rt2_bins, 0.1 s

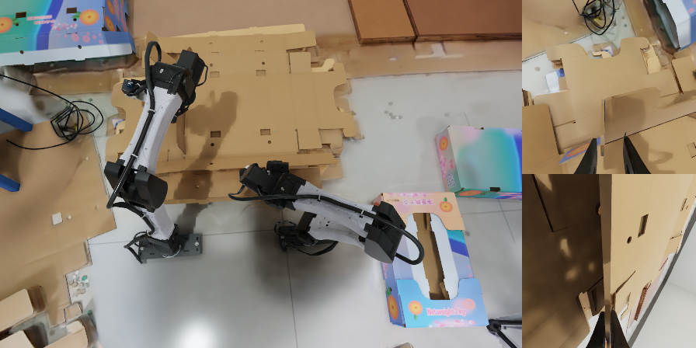R 208 -145 146, 75 -21 -63, 64 -2 77, 3. L 356 205 286, 34 56 -75, 94 -26 23, 22. Camera -151 -29 1017, 36 -6 -93, -8 -100 3

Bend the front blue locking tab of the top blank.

0 128 128 128 128 128 128 255 126 126 130 128 127 127 190
